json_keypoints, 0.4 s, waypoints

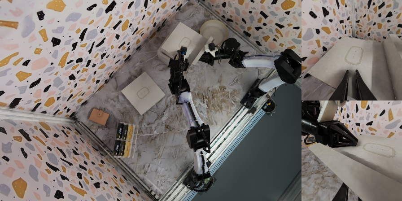R 416 -209 152, 74 63 -21, 63 -77 -8, 17. L 496 -152 188, 38 -85 -35, -91 -41 -1, 16. Camera 367 282 1164, 10 -13 -99, -79 -62 0
{"right": {"points": [327.0, -284.7, 177.7, 404.6, -194.5, 153.6, 427.9, -223.0, 150.6]}, "left": {"points": [449.9, -49.4, 230.2, 479.6, -159.2, 187.9, 512.3, -144.7, 188.2]}}

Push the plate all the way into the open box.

{"right": {"points": [316.1, -314.4, 179.2, 378.9, -211.9, 162.2, 406.4, -236.6, 155.8]}, "left": {"points": [450.3, -50.0, 218.9, 478.3, -159.1, 173.7, 511.2, -144.5, 173.1]}}
